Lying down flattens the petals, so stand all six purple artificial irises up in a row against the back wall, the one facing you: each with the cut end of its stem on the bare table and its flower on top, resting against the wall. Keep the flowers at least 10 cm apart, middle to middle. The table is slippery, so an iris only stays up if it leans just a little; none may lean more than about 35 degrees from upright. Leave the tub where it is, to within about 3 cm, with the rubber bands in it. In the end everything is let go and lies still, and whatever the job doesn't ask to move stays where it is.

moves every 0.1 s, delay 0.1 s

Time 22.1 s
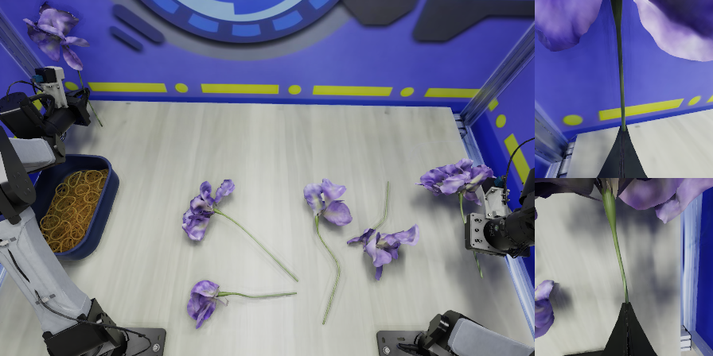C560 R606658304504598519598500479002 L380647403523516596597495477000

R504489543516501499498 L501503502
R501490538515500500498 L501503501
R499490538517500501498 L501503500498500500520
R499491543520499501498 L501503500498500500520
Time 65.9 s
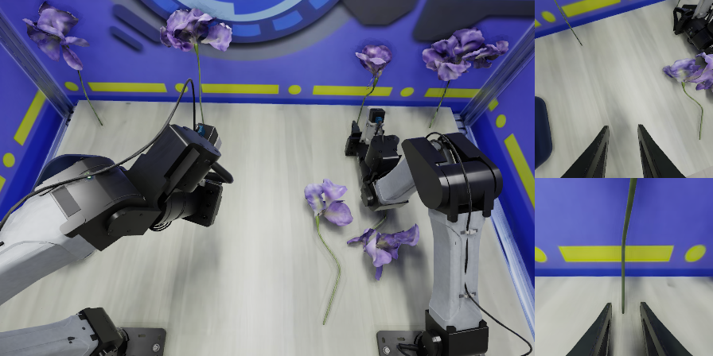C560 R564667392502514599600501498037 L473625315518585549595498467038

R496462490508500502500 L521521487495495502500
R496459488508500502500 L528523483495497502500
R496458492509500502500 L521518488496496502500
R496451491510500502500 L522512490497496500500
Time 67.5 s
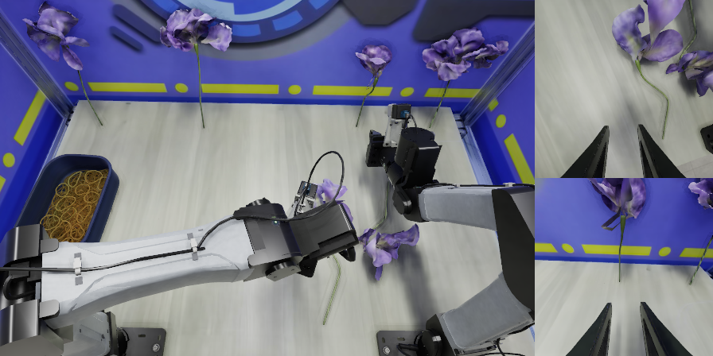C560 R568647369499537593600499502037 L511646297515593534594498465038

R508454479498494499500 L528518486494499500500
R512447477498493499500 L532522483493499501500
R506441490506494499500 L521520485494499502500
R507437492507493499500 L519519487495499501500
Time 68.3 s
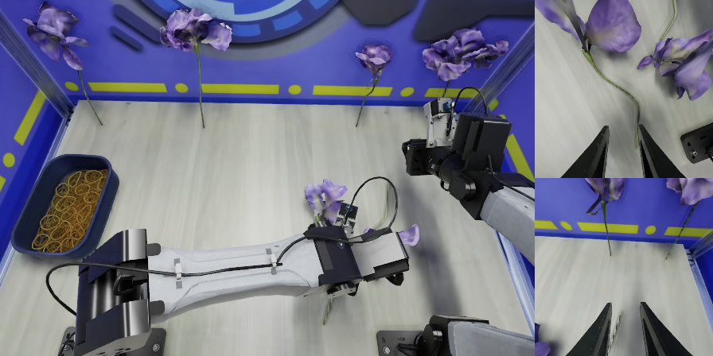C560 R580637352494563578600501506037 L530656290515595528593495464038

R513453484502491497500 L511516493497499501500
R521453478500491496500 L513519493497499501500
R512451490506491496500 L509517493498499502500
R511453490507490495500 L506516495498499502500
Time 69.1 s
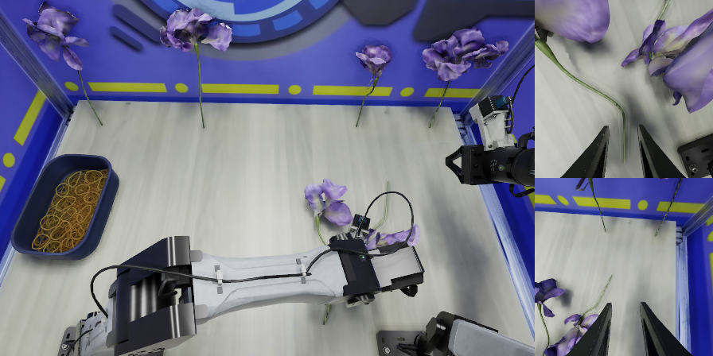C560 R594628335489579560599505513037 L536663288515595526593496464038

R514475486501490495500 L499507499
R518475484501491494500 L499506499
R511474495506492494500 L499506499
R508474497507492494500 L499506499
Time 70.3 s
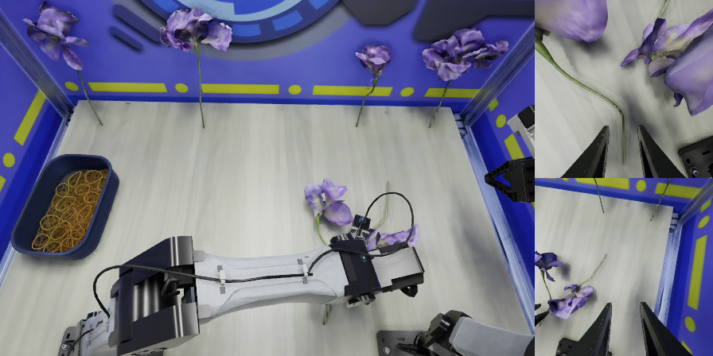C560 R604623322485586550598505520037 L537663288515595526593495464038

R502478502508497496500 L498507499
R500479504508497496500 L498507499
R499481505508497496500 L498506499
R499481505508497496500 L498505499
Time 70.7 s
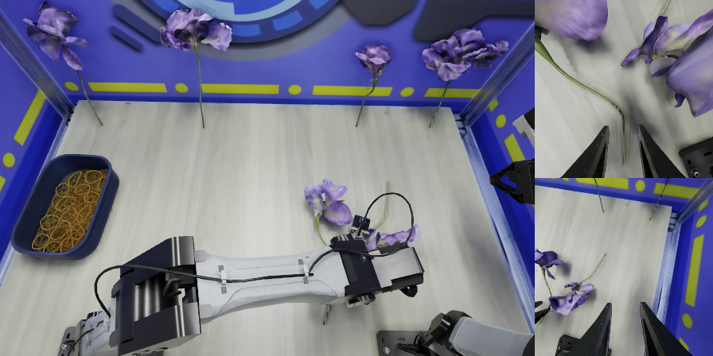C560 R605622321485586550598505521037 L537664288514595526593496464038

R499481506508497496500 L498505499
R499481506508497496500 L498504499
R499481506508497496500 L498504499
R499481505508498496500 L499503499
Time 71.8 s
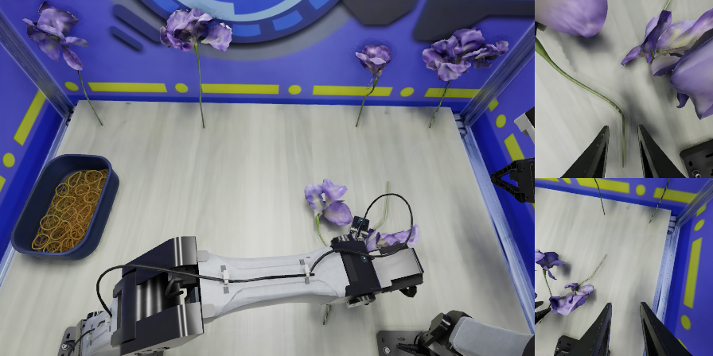C560 R605620321485584552597504522037 L536665288514596526593496465038

R499491502504499498500 L499502499
R499495501
R500496501
R500496501 L499502500
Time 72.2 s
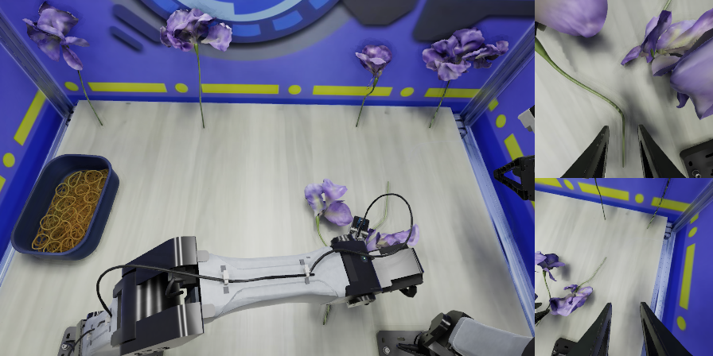C560 R605618322486583554597502523037 L536665288514596526593496465038

R500496501 L499501500
R500497501
R500497501
R500497501
R500497501
R500497501
R500497500
R500497500
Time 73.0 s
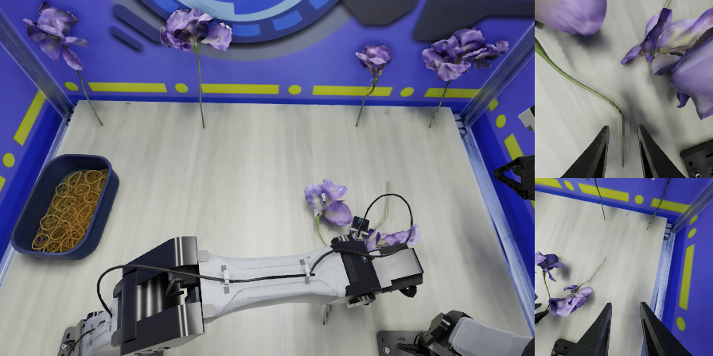C560 R605618322486583554597502523037 L536665288514596525593496465038

R500497500 L498507500499500502500
R500497500 L497514499499500503500
R500497500 L496518500499500504500
R500497500 L495518500499500504500
L496514500499500503500
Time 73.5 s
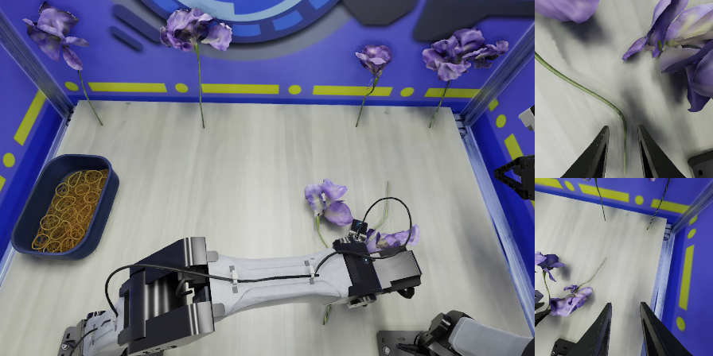C560 R605617322486583555597501523037 L536669288511596524594499465038

L496512500499500503500
L497508501
L498506501
L498502501
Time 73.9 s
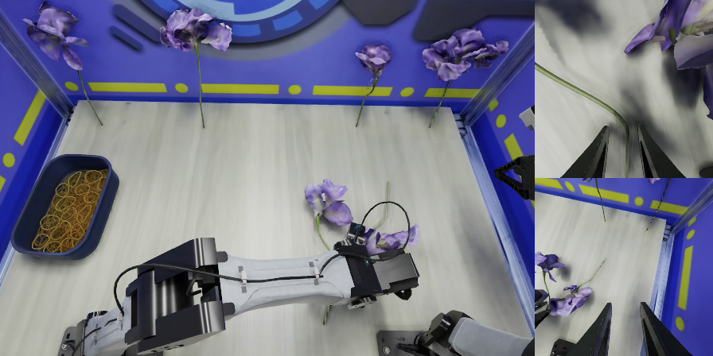C560 R605617322486582555597501523037 L535672287508597523594501465038

L498501501
L499501502500499500462
L499500501500499500462
L499500501500500500487
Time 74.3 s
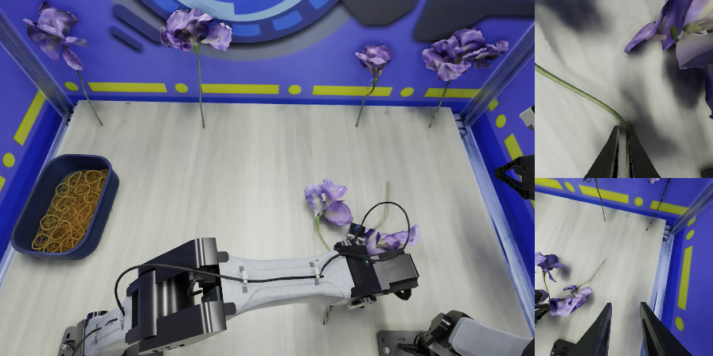C560 R605617322486582555597501523037 L535672287508597523594501465008

L499500502
L499495502
L499490502501500499500
L501481502
L501472502
L503461503501500497499
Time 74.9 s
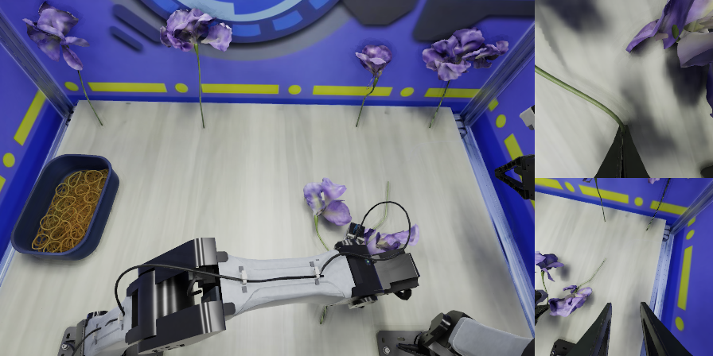C560 R605617322486582555597501523037 L534671287506597523594502465003

L504454503501500496499
L505462503502500495499
L506471503502500494499
L502478503502500495499
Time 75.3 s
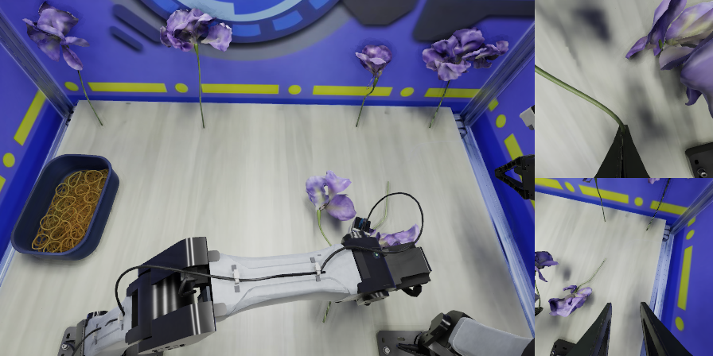C560 R605617322486582555597501523037 L535665287505597523594503465003

L502479503502500495499
L502479502502500495499
L501479502501500495499
L501479502501500496499
L501479502501500496499
L502479503502500495499
L503480503502500495499
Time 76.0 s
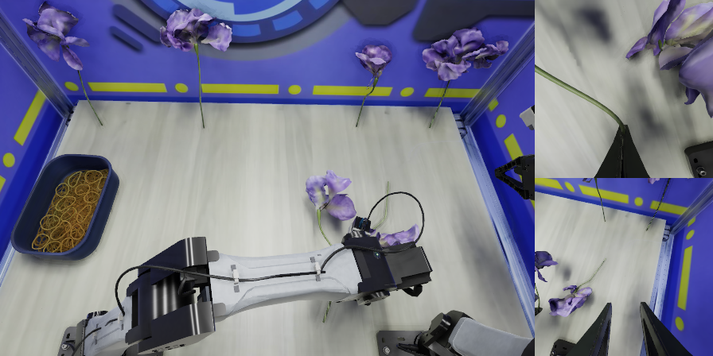C560 R605617322486582555597501523037 L535664287505597522594503465003

L501480502502500495499
L501480502502500495499
L500480502501500496499
L500480502501500496499
L501480502502500496499
L502480503502500495499
L502480503502500495499
L501480502502500495499
L501480502502500496499
L500480502501500496499
L501480503502500496499
L502480503502500495499
L502480503502500495499
L501480502502500495499
L501480502502500496499
R500501500 L499471514503502494499
L498462526505504491499
R500501500 L498461525505505491499
R499502500 L494464534507508488499
L491474537510512487499
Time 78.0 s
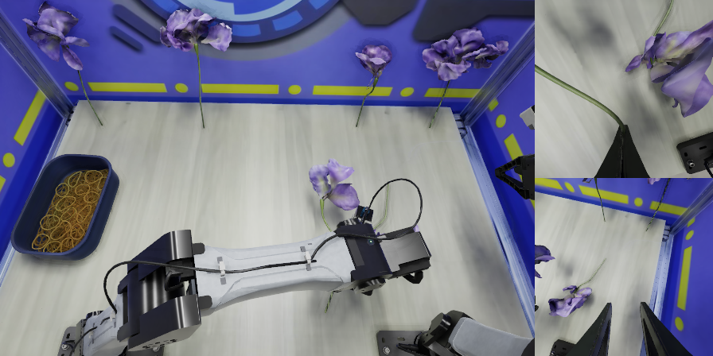C560 R605617322486582555597500523037 L536658292513596525593497462003

R499502500 L486482538511515487499
R499502499 L484484537512517488499
R499502499 L484485534512518489499
R499502499 L485485532512519489499
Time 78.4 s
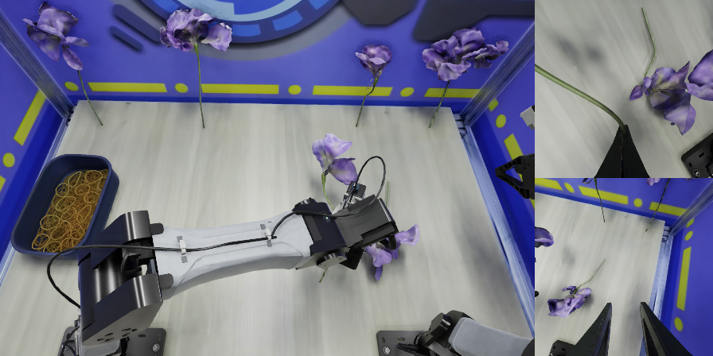C560 R605617322487582556597500523037 L536655305533589532586486452003

R499502499 L486486531512520489499
R499502499 L486487530512520488499
R499502499 L487488529512520488499
R499502499 L487488527512521488499
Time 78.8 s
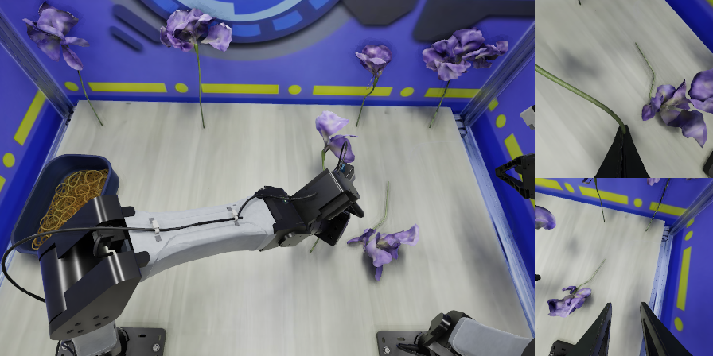C560 R605617322487582556597500523037 L534654318551578537575480437003

R491511501497502499500 L489488525512521487499
R483520502496503499500 L489487524512522487499
R475530501491509497500 L491486523512522486499
R473536499486516496500 L492486522513522486499
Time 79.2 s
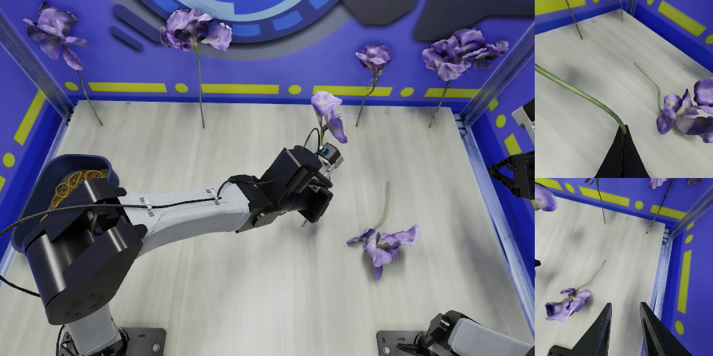C560 R602618324488582557597497524037 L531652331568564536561478424003

R476537499483521495500 L492492521512522486499
R481538498482525493500 L492501519510522487499
R485537498483527492500 L492508518509522488499
R486539499483528491500 L493506517509522488499
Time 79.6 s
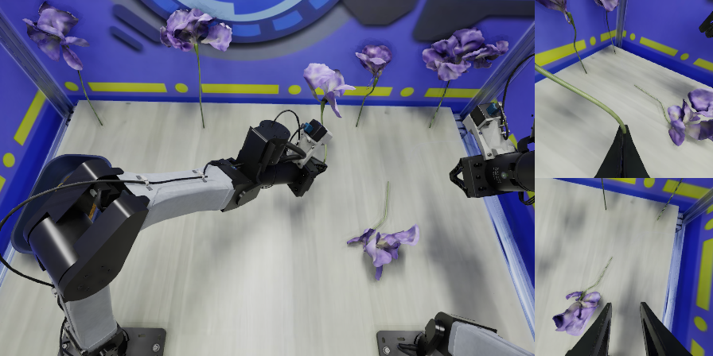C560 R589627325497589546599495514037 L530646343584544532544480412003

R487540499482529490500 L495499519510522486499
R486539499483528489500 L498490522512522484499
R487537498484528488500 L498486523513522483499
R486532501486527487500 L497487523513521483499
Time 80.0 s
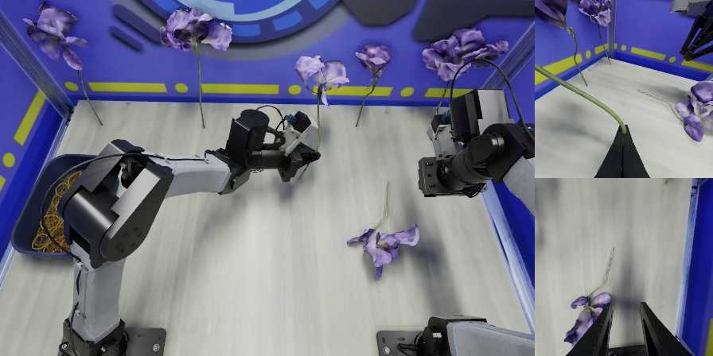C560 R580639325511596527599489496037 L528649354594528520525484405003

R486528505488526487500 L497491523512521483499
R485526508490525486500 L496493523511521484499
R486527507492522487500 L495497525509519486499
R488526506494519488500 L494498524506516489499
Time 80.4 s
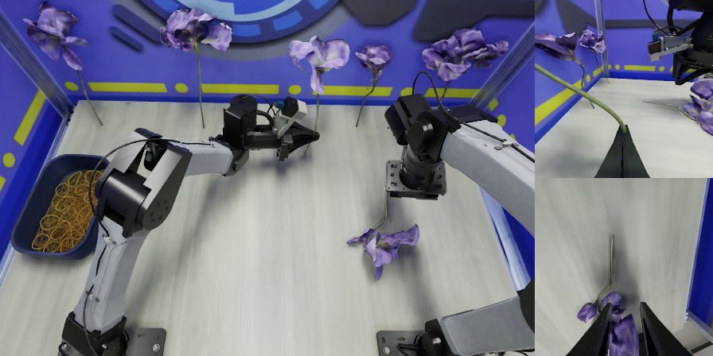C560 R573649326525597506595477479037 L529646366600507506506497400003

R492522505496516490500 L494499520503513493499
R496519504498511492500 L494499517501510496499
R498516503500507493500 L495497514500507498499
R500515502500504493500 L495498513500504499499
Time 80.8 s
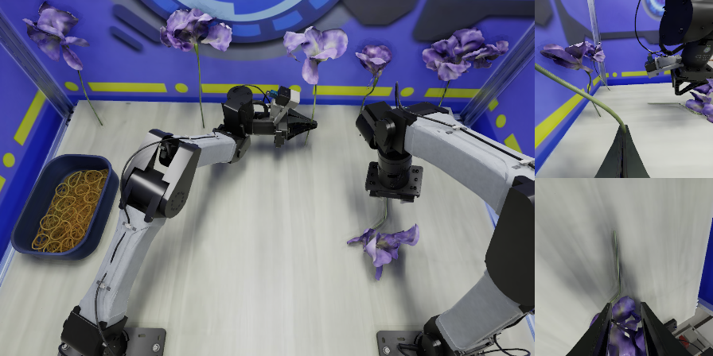C560 R569656327530595496590470468037 L528647374600499495495502400003

R500514502499502494500 L495500512
R501514500498501494500 L495501510
R503514499498501494500 L495502510
R503513499499500494500 L495502510
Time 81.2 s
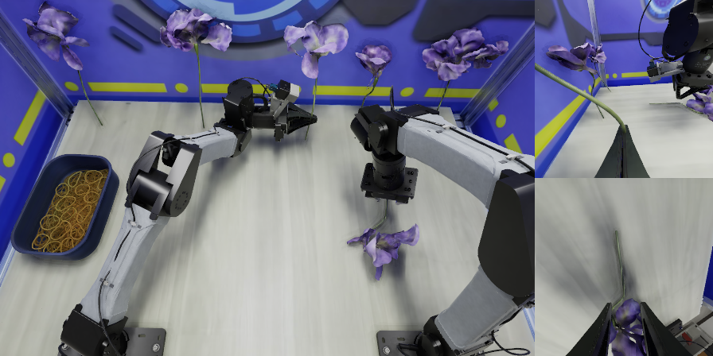C560 R568659327530595495589470465037 L528647378600498493493501400003

R505514498499500494500 L495502510
R506516495498500494500 L494502511
R506515493496499494500 L494502509
R506513493496499494500 L494501506
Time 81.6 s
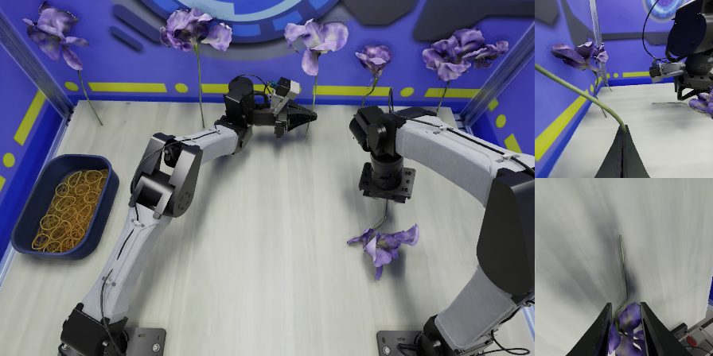C560 R567660329530595497589471464037 L529647380600498493493501400003

R506511494496499494500 L494500503
R506510494497499494500 L495500502
R506510494497499494500 L495500503
R506510494497499494500 L495500503
R506509494497499494500 L494500503
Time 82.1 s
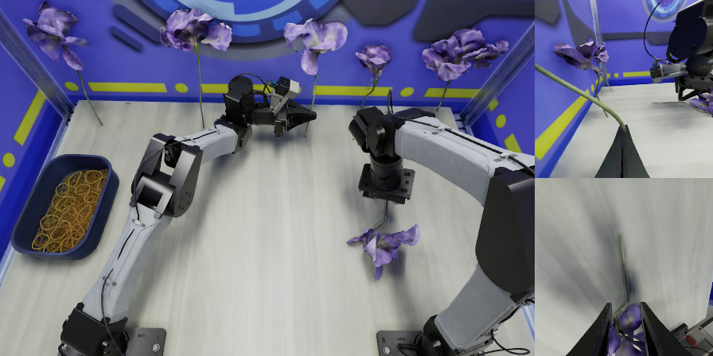C560 R567661329530595497589471464037 L528647381600498493493501400003

R506509494497499494500 L494501502
R505507495497499495500 L494501502
R504506496498499495500 L495501502
R503506496498499495500 L494501503
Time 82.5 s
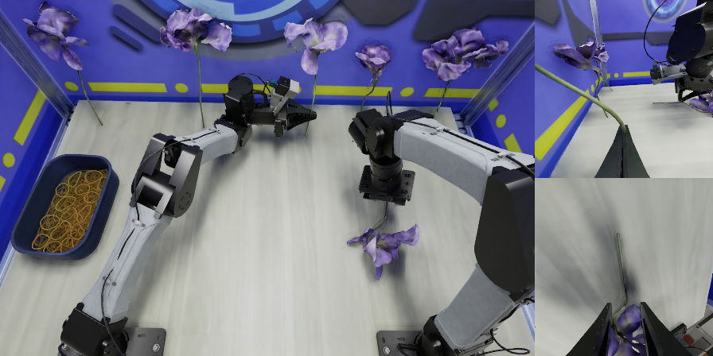C560 R568662328532595496588469464037 L528647381600498493493501400003

R503506496498500496500 L494501502
R503506496498500496500 L494501502
R503506496498500496500 L494501503
R503506496498500496500 L495501502
R503506496497500496500 L494501502
R503506496498500496500 L494501503
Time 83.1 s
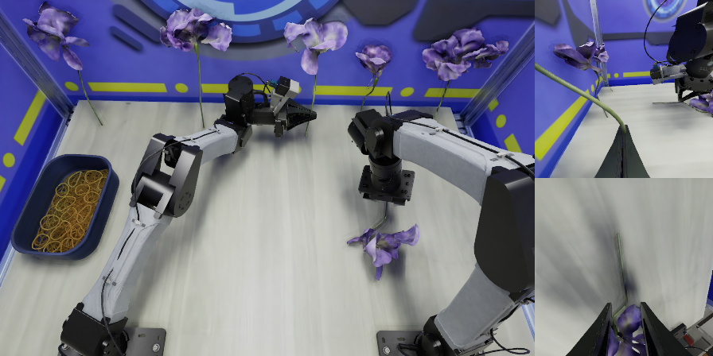C560 R568662328532595496588468464037 L528647381600498493493501400003

R503504496498499497500 L494501503
R503502497499499497500 L494501502
R502502497499499497500 L495501502
R502502497 L495501502
R502502497 L494501503
R503502497 L494501503
R503502497 L494501503
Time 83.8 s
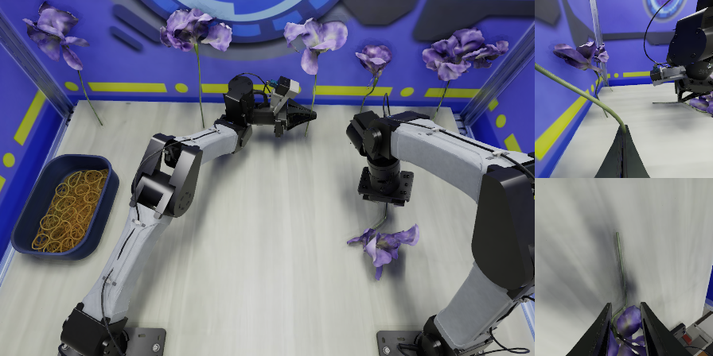C560 R568663328534594495588467465037 L528647381600498493493501400003

R502502498 L494501503
R501502498 L495501503
R501502498 L495501502
R501502498 L497500501
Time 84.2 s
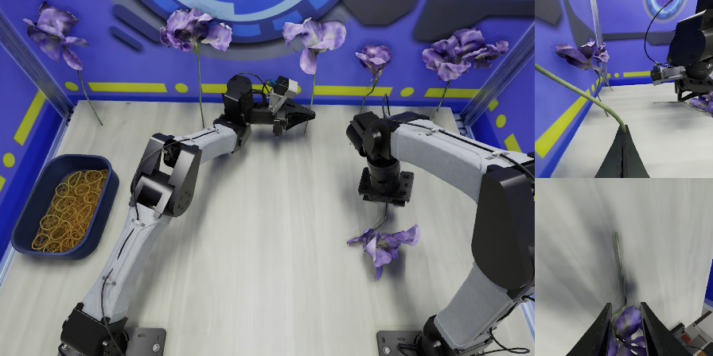C560 R569663328534594495587466465037 L528647381600498493493501400003

R501502498
R501502498
R501502499
R501501499
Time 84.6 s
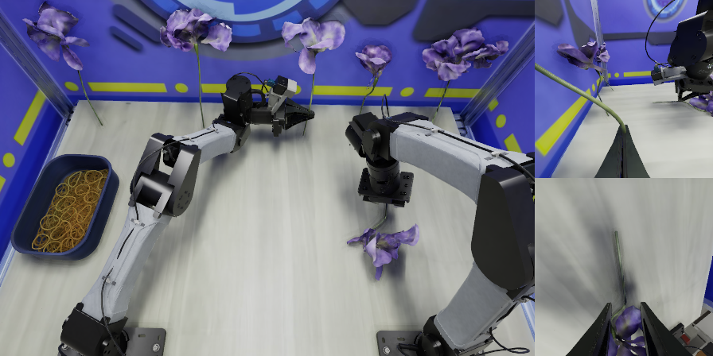C560 R569663327535594495587466465037 L527647381600498493493501400003

hold
hold
hold
R501508497496500499489 L501503502
R502516495493500498489 L504506503501500500499
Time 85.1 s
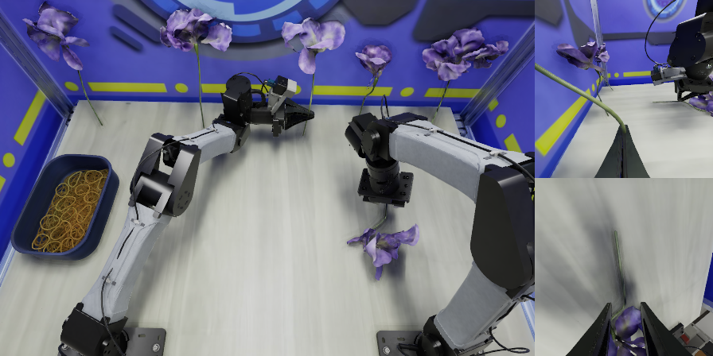C560 R569663327535593495587465466035 L527648381600498493493501400003

R502521494492500498494 L503508506
R502519495492500498500 L502509507502500501499
R502514495494500498500 L501507506
R501511497496501499500 L500503506504500500499
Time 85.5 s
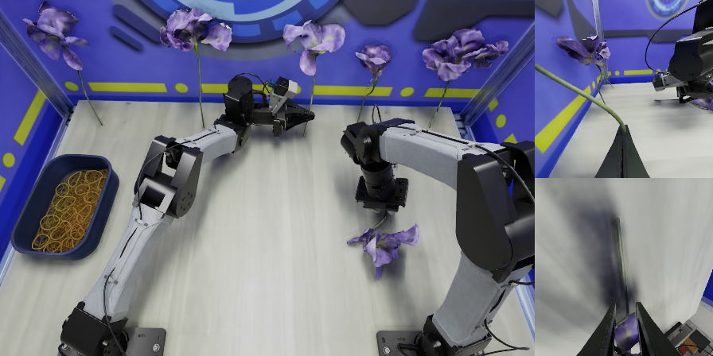C560 R569670325538591486586459469027 L528650383600499492492500400003

R500506500 L500501505504500500499
R500505500 L500502503503500500499
R500504500 L500502502
R501504500
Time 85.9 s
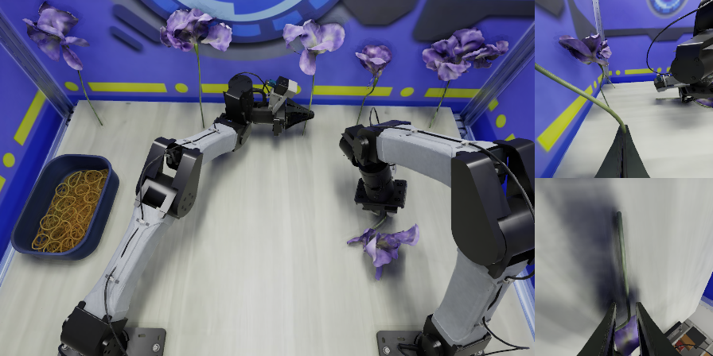C560 R570671325539591485586458470026 L528651384600499492493502400003

R500504500498500500473
R500504500499500500473
R500502502500500500493
hold
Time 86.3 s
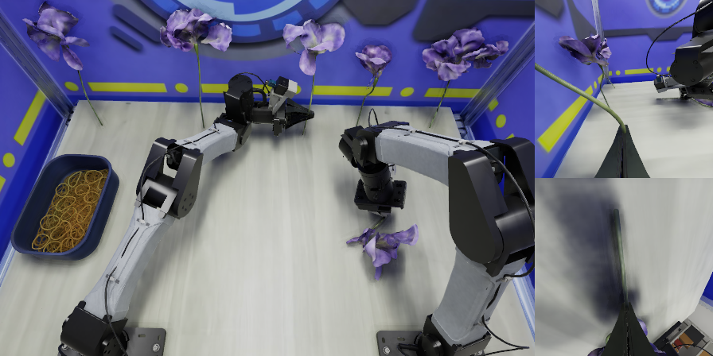C560 R570672324539591484585458470002 L528651385600499492492503400003

R499495502501500501500
R499488504502500501500
R499480504503500502499
R498474505503500502499
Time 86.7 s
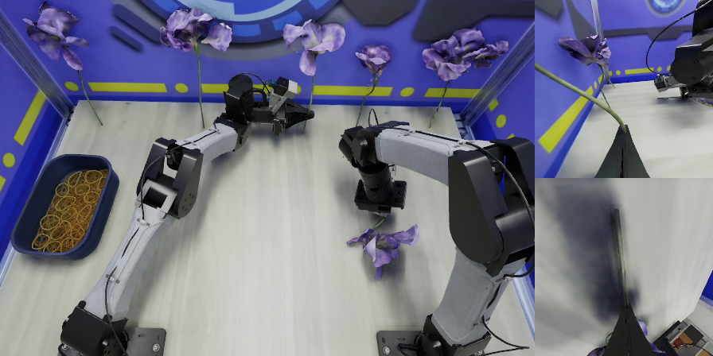C560 R570671324540590483585457471001 L528651385600499492492504400003

R497472508505500503499
R495471512507500503499
R496473512507501503499
R496475511506501503499
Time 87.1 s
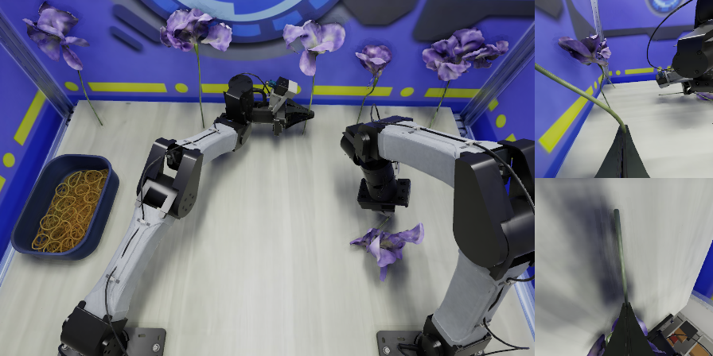C560 R570667323541589481585455472001 L528651385600499492492504400003

R496476510506500503499
R496476510506500503499
R496476510507500503499
R496477510507500503499
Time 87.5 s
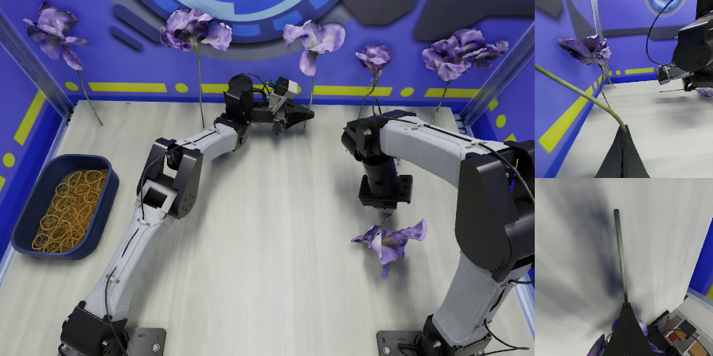C560 R570664323541589481585455472001 L528651385600499492492504400003

R496479509506500503499
R496481510506500503500
R496484509506500503499
R497485509506500503500
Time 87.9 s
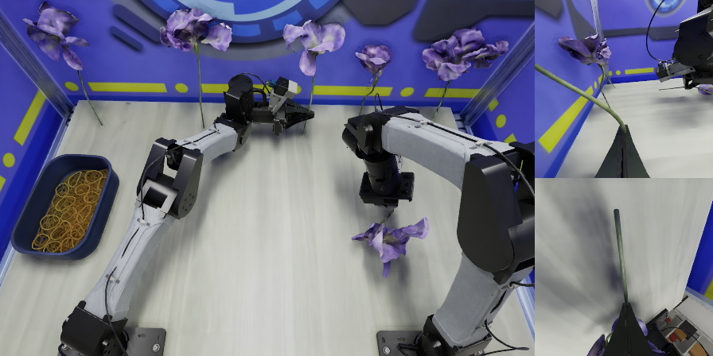C560 R570662323541589481585455471001 L528651385600499492492504400003

R497485508506500503499
R497485508506500503500
R497485508506500503500
R497486508506500503500
R497486508506500503500
R497488507505500503500
R497490506504500502500
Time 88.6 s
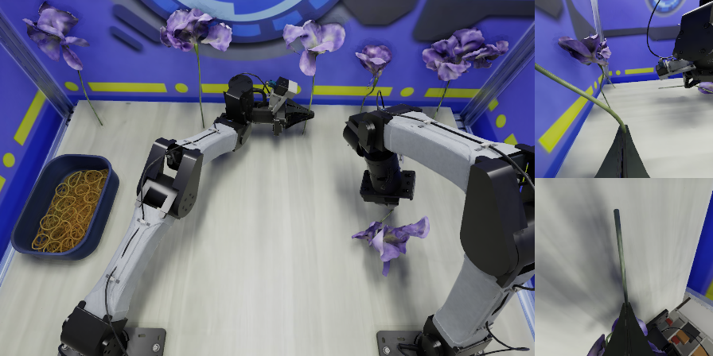C560 R570660324540590483585457470001 L528651385600499492492504400003

R497491506503500502500
R498491506503500502500
R498492506503500502500
R498492505503500502500
R498492505503500502500
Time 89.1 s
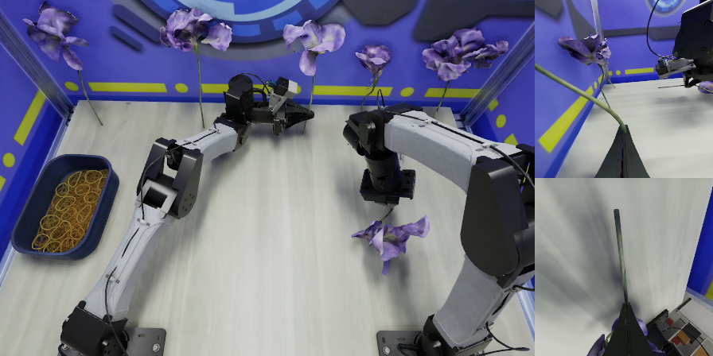C560 R570660324540590484585457470001 L528651385600499492492504400003

R498492505503500502500
R498492505503500502500
R498492505503500502500
R498493504503500502500
R499495502
R499498501
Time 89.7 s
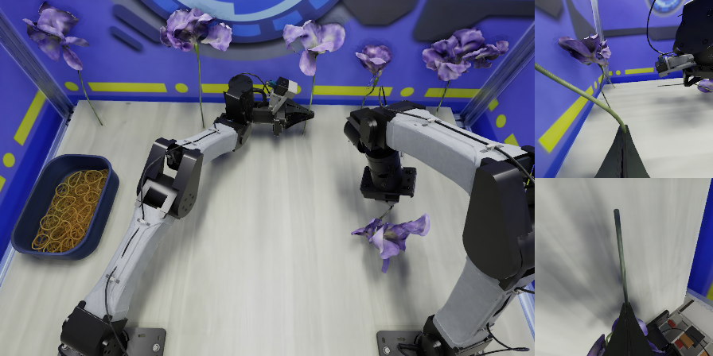C560 R570658325539591486586458469001 L528651385600499492492504400003

hold
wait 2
R486495494498498505500 L500500501
R474489488496496510500 L500500503499500500499
R476490490497496509500 L500500503
